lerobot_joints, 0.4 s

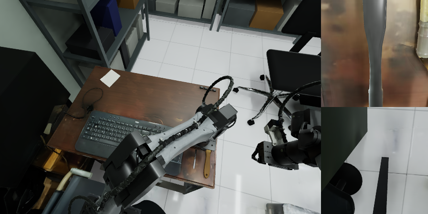R joints -5 92 76 -70 -6 -8, 299 -238 129, 8 10 -99, 6 -99 -10, 49. L joints -40 118 96 -67 0 -42, 305 -26 70, 1 -2 -100, 3 -100 2, 6. Camera 88 64 705, 48 13 -87, 26 -97 0
{"right_j1.pos": -4.9, "right_j2.pos": 92.0, "right_j3.pos": 76.3, "right_j4.pos": -70.0, "right_j5.pos": -6.0, "right_j6.pos": -7.9, "right_grip.pos": 53, "left_j1.pos": -39.7, "left_j2.pos": 118.0, "left_j3.pos": 95.9, "left_j4.pos": -66.7, "left_j5.pos": 0.5, "left_j6.pos": -41.7, "left_grip.pos": 7}

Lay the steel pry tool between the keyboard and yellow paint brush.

{"right_j1.pos": -4.9, "right_j2.pos": 92.0, "right_j3.pos": 76.3, "right_j4.pos": -70.0, "right_j5.pos": -6.0, "right_j6.pos": -7.9, "right_grip.pos": 54, "left_j1.pos": -40.3, "left_j2.pos": 121.1, "left_j3.pos": 89.9, "left_j4.pos": -59.0, "left_j5.pos": 0.0, "left_j6.pos": -43.0, "left_grip.pos": 0}
